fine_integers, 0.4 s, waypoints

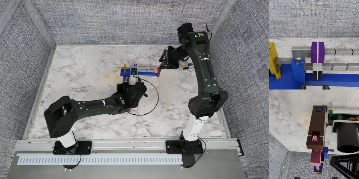R 362 -166 280, 17 53 -83, -98 13 -12, 35. L 334 -30 216, 97 -6 -21, -6 -100 3, 19. Camera -144 -15 923, 48 -2 -87, -1 -100 2
36157,-16558,27973,-17519,19188,3987,3514,33352,-3016,21604,24023,-436,19313,1918

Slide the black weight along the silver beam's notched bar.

36154,-16555,27975,-17508,19172,3989,3428,34019,-3459,21719,23845,-632,19335,1894
